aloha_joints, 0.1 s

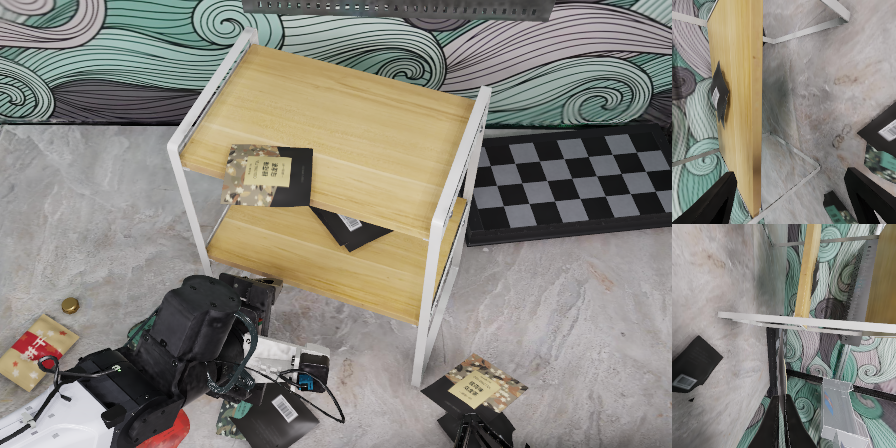R joints 87 60 33 -48 71 -19, 165 -144 174, 95 5 -32, 31 5 95, 3. L joints -40 72 42 -8 -5 74, 292 76 161, 67 -43 -61, -62 14 -77, 90. Camera -126 0 924, 59 0 -81, 0 -100 0
[-0.703, 1.253, 0.739, -0.142, -0.081, 1.288, 1.00, 1.517, 1.043, 0.582, -0.832, 1.235, -0.332, 0.03]

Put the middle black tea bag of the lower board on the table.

[-0.707, 1.368, 0.816, -0.055, -0.018, 1.300, 1.00, 1.433, 1.049, 0.494, -0.730, 1.175, -0.330, 0.00]
